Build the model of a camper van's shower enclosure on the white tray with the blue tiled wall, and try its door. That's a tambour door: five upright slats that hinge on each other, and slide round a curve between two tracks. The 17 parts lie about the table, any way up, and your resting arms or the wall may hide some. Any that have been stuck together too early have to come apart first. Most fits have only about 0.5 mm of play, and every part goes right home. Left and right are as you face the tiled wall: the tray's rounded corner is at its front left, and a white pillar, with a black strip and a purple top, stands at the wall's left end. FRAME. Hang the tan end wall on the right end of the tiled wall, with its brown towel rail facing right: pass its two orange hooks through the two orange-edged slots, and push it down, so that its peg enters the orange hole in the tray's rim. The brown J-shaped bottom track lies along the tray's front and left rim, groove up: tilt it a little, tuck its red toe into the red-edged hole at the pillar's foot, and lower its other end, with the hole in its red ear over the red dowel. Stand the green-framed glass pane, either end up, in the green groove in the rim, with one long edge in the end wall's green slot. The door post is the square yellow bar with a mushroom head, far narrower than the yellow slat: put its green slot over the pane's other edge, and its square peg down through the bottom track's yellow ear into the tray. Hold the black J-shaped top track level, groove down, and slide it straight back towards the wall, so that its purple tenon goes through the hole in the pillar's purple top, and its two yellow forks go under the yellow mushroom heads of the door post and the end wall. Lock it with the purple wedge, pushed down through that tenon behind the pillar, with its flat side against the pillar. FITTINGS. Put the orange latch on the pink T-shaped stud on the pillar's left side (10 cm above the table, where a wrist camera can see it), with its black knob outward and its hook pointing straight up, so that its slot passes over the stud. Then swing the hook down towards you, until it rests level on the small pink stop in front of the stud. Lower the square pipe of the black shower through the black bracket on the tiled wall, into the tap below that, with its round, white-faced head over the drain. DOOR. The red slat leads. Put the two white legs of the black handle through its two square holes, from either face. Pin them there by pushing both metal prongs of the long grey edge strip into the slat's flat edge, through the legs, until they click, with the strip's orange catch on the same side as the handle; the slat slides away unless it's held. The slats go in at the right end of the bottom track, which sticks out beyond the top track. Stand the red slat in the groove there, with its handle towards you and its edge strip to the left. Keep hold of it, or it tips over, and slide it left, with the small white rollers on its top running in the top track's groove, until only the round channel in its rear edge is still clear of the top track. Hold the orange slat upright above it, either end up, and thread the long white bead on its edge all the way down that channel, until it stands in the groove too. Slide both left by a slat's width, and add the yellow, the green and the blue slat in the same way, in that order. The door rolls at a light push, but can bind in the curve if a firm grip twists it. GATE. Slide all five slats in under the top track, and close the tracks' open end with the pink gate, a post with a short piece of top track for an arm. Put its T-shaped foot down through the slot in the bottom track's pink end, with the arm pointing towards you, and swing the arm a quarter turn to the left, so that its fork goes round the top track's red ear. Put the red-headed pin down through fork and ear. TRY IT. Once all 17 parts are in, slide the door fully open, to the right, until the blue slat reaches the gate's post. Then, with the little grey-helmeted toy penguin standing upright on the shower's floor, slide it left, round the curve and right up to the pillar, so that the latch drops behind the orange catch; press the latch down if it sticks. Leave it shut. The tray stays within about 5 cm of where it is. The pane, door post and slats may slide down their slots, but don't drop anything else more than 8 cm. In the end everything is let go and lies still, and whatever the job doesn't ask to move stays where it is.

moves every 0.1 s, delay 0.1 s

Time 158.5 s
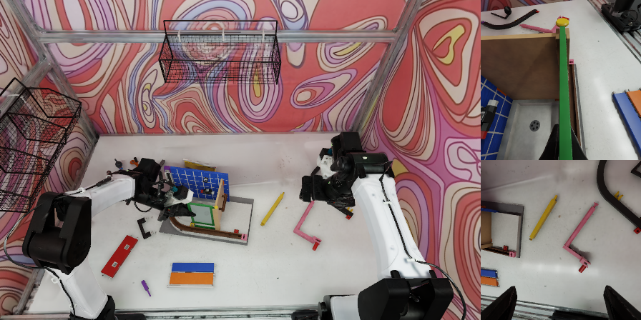C551 R553661347485594532599517496085 L463691350586551490485507401004

L504506499
L504505498
L504504498
L503502497
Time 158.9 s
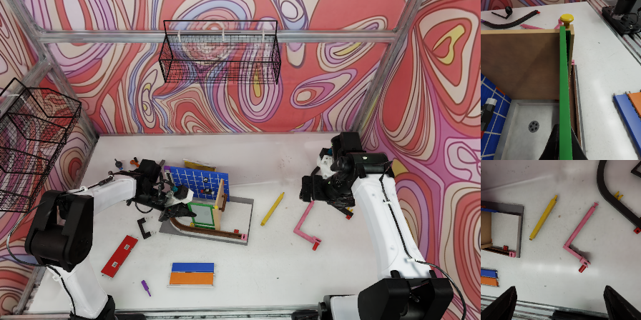C551 R553661347485594532599517496085 L463692351586550490486505401004

L503502497
L503501497
L503501497
L503501497
L503501497
L503501497
L503501497
L503501497
L503501497
L500500497500501501497
L498500497500501502497
L495499498500501503497
L492499498501501505497
L490498498501500505497
L487498500501500505497
L487498501502500505497
